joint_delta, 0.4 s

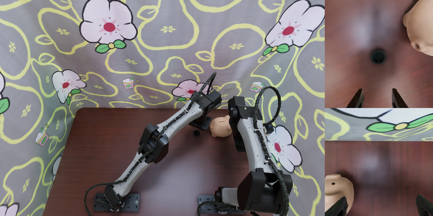R joints -4 82 71 -77 27 83, 237 -323 168, 0 -45 -89, -100 -3 1, 92. L joints -48 141 142 -84 0 -20, 333 -140 104, 8 -8 -99, -47 -88 4, 39. Camera -82 20 908, 55 2 -84, 2 -100 -1

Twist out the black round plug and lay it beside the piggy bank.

R500500500500500500501 L501503507498502500501
